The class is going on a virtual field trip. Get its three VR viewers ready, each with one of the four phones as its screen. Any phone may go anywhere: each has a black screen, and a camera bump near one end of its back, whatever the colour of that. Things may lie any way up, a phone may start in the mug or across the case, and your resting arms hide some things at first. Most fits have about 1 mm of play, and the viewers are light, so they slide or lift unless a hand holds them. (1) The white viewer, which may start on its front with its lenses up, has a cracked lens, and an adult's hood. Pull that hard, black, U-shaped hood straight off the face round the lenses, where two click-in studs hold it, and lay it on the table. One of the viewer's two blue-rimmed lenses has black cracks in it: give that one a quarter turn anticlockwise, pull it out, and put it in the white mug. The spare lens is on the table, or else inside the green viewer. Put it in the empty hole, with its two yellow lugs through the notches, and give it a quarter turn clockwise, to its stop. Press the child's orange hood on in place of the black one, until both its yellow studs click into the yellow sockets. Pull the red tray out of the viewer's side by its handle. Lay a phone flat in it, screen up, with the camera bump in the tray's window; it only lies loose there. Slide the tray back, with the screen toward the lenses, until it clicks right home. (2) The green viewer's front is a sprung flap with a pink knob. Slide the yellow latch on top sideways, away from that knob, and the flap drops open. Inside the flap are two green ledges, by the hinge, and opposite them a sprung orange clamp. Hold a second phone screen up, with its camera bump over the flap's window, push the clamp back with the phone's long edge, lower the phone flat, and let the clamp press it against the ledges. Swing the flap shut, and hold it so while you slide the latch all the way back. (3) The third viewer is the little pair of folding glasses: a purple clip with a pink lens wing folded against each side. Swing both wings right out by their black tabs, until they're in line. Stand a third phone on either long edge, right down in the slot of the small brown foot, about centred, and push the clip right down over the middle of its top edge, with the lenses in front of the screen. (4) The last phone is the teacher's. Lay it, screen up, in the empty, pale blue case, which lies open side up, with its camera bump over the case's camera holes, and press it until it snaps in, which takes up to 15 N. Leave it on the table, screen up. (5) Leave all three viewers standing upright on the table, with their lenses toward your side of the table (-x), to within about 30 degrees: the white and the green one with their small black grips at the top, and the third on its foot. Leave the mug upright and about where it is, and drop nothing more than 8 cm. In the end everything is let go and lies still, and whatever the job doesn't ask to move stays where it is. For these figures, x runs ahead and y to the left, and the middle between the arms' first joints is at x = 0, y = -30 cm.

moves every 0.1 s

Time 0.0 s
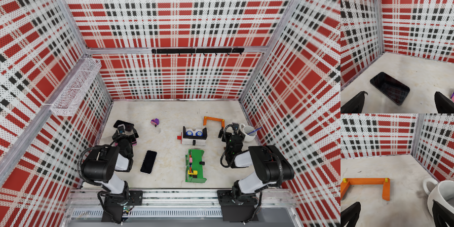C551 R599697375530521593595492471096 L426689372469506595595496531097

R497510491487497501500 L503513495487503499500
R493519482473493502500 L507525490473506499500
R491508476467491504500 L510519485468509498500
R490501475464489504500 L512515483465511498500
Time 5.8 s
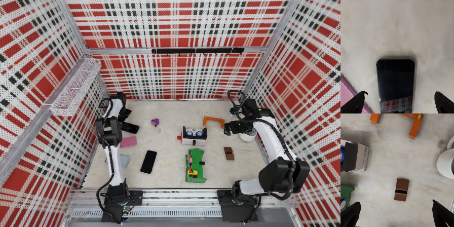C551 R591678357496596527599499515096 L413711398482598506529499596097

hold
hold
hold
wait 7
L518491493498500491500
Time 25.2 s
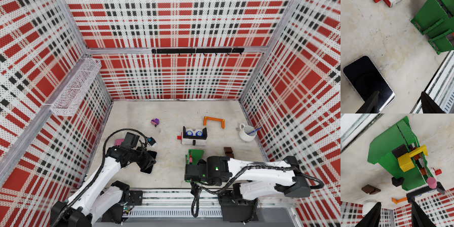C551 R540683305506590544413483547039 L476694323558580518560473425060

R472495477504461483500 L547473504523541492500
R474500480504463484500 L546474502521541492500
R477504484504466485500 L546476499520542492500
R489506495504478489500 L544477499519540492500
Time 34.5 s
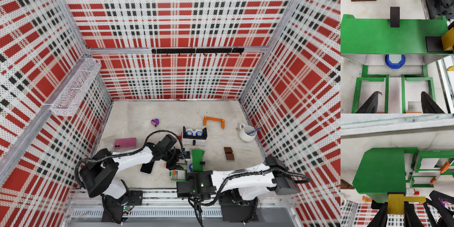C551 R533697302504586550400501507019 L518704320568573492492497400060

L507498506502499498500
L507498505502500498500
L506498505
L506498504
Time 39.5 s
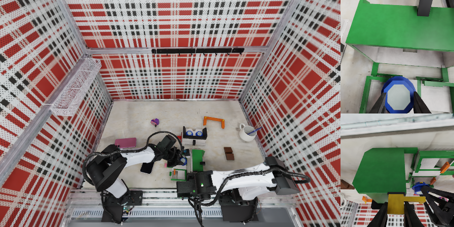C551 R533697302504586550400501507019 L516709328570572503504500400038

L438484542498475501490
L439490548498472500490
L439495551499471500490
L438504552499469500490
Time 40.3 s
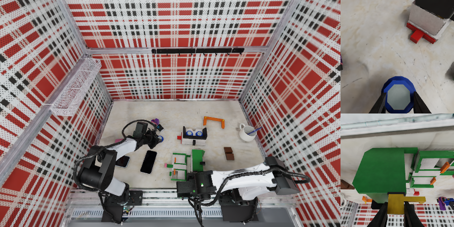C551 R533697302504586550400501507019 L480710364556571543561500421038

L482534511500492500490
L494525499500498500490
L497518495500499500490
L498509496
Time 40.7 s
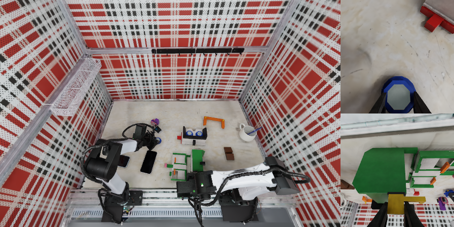C551 R533697302504586550400501507019 L478718365554572544565499424038

L498505497
L497504497
L497505495
L497506494
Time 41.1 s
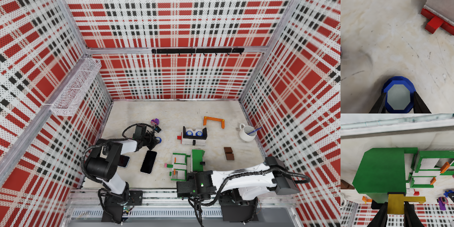C551 R533697302504586550400501507019 L478718365554571545565500424038

L497506494
L498505495
L499502498
hold
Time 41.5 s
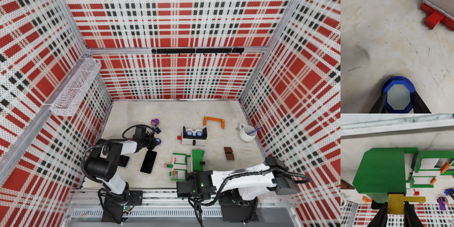C551 R533697302504586550400501507019 L477719364554572545565499424038

hold
hold
L500499500500500500528
L500499500500500500528
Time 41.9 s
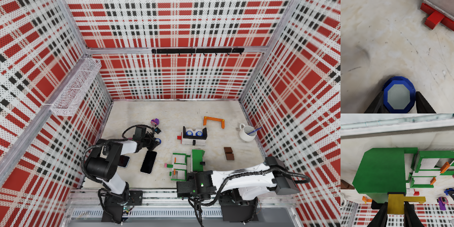C551 R533697302504587550400501507019 L477719364553572545565499424055

L500499500500500500518
hold
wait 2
L494491490496499502500
L487483481491497503500
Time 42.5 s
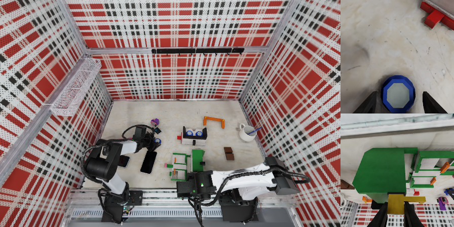C551 R533697302504587550400501507019 L477718363553573544565498424064

L478478468484488509500
L471477460478480513500
L472485454472474517500
L475494448468472519500
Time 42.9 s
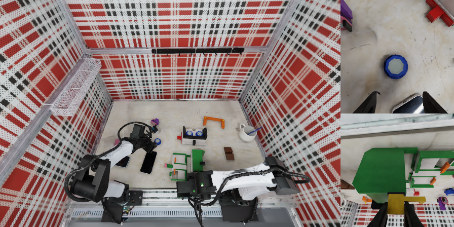C551 R533697302504587550400501507019 L471709355538583540577495437064

L477501443465471520528
L475501441465470521528
L475497443467470521514
L477493445468471521500
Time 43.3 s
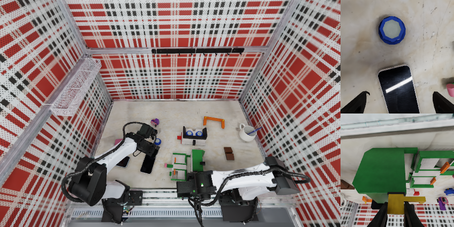C551 R533697302504587550400501507019 L469708341516596521591493459092

L480498450470474519500
L482504454472477518500
L485510467481486513500
L489513479489493508500
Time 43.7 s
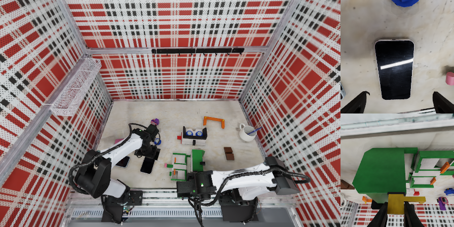C551 R533697302504587550400501507019 L467709332503600502597498478092

L491508488494498505500
L492507489495499505500
L492505490495500505500
L492504490495500505500
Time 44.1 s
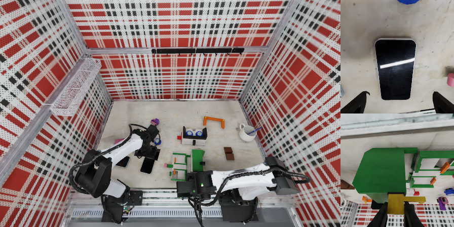C551 R533697302504587550400501507019 L467710332502600502598498479092

L492504490495500505500
L492504490495500505500
L493504491495500504500
L494502492496500503500
L496501493497500502500
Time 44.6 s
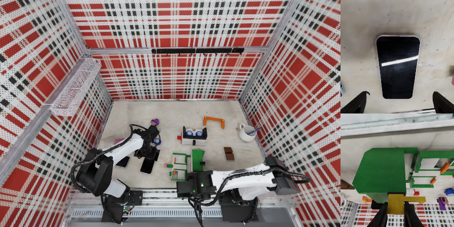C551 R533697302504587550400501507019 L465710330500600499598500479092

L497500495
L498500497
hold
hold
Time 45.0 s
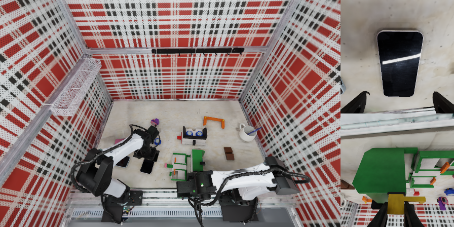C551 R533697302504587550400501507019 L465711329498600497598501479092

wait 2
L502503502
L503506503501500499500
L503510503
L503513504
L504514504
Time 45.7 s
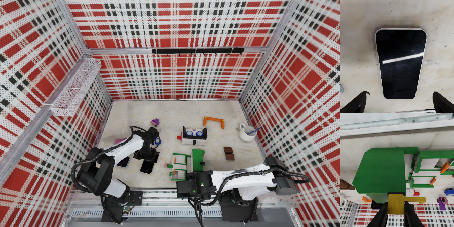C551 R533697302504587550400501507019 L464713328498600496598501479092

L504514505502501498500
L505514506503501497500
L505514506503501497500
L505514506502501497500
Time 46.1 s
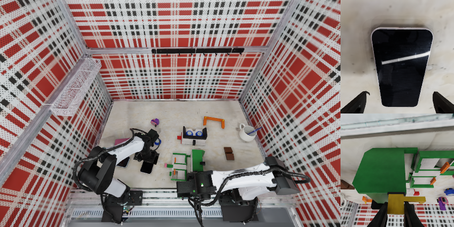C551 R533697302504587550400501507019 L464718328498600497598501479092

L506514507502501498500
L505514506
L505514505
L504511504
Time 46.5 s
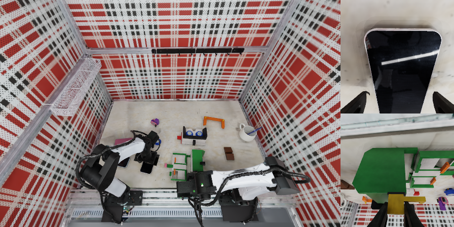C551 R533697302504587550400501507019 L464722328498600496598501479092

L503508504501501498500
L504505505
L504503504
L504502504
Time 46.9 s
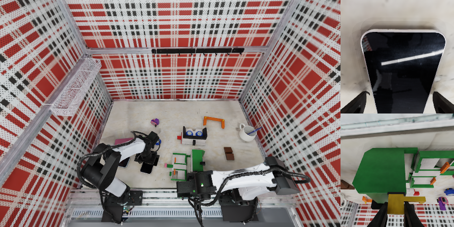C551 R533697302504587550400501507019 L464723328498600496598501479092

L503502504
L503502504
L504502503
L503501502
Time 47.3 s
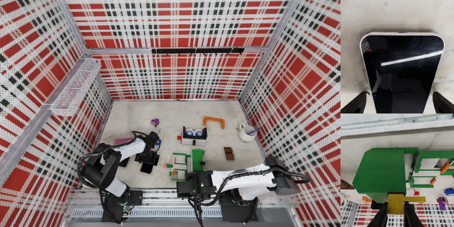C551 R533697302504587550400501507019 L464723328499600497598501479092

L503501502
L501500501
hold
hold
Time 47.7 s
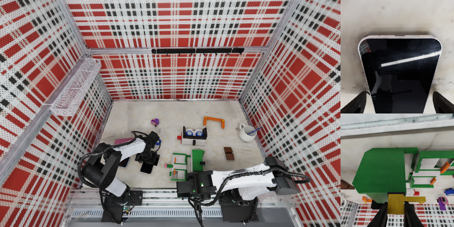C551 R533697302504587550400501507019 L465724329499600498598500478092

hold
L501500500500500500467
L500500500500499500467
L500500500500499500483
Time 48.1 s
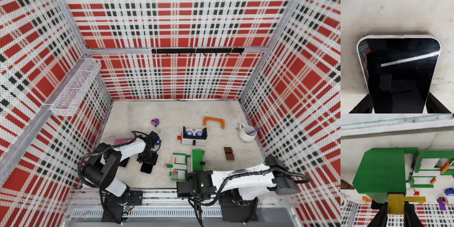C551 R533697302504587550400501507019 L465724329499600497597500478071

L500500500500499500489
L500500500500500500489
L500500500500500500489
L499486496498497500490
L499473493497495501490
L523465495499492496490
L548461501504490490490
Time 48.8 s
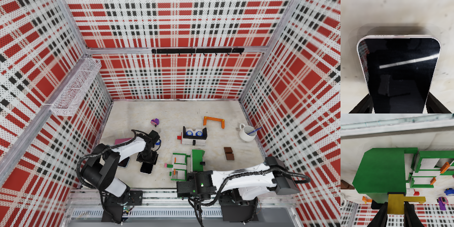C551 R533697302504587550400501507019 L467719327500600495598500481071

L570466501506489485490
L578472498505488483490
L580475497505488483490
L582478498504488483490
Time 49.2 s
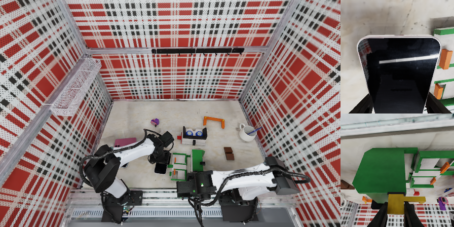C551 R533697302504587550400501507019 L490712324512599500598488484071

L584479501505488483490
L585477503506489482490
L571486503506491484490
L556495503505494486490
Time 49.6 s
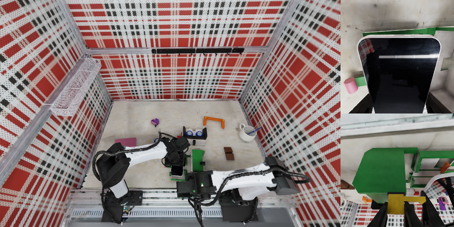C551 R533697302504587550400501507019 L512710322524597504597477488071

L533500504503496491490
L521500505502498494490
L515495506503498494490
L513492506503498494490
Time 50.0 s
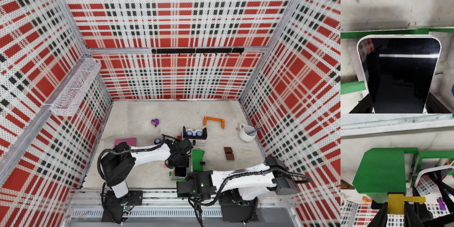C551 R533697302504587550400501507019 L515713321526597504596475490071

L512492506503499495490
L510492505502499495490
L510492505502499495490
L510492504502499496490
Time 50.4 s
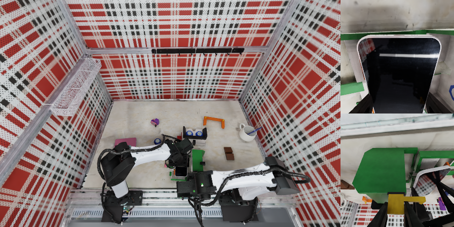C551 R533697302504587550400501507019 L516712322527596505596474490071

L509493504502499496490
L507493504502500497490
L506494503502500497490
L505494503
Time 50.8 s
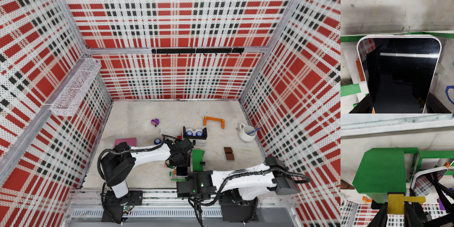C551 R533697302504587550400501507019 L517712322529596506596472491071

L504495502
L503495501
L501497501
L500498500
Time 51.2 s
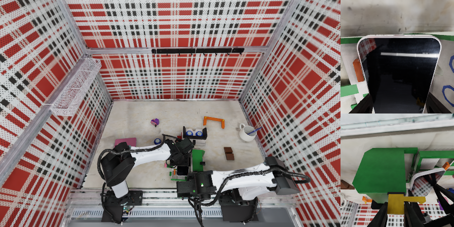C551 R533697302504587550400501507019 L518711322530595507595471490071

L500498500
L500498500
L500498500
L500498500
L500498500
L499498500
L499498501
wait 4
L501504500
L503507500500500499490
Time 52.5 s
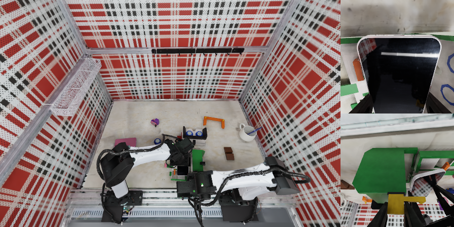C551 R533697302504587550400501507019 L519711323531595507595470490071

L503512499
L502517498
L497521495
L494523493498501502490
